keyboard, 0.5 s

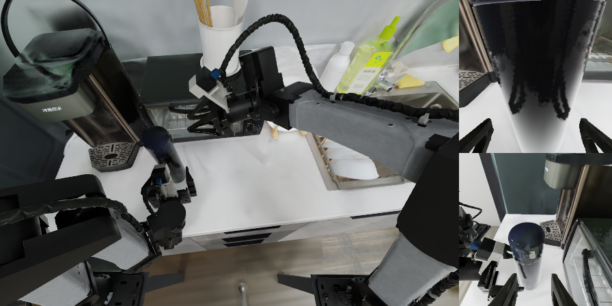R -89 335 289, -95 27 -12, -13 -1 99, 36. L -177 498 236, -18 15 97, 98 3 18, 92. Camera 563, -1 85 52, 100 1 0

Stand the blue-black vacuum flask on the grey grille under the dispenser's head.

R> f1 w1 x1 L> a1 f1 w8 i1
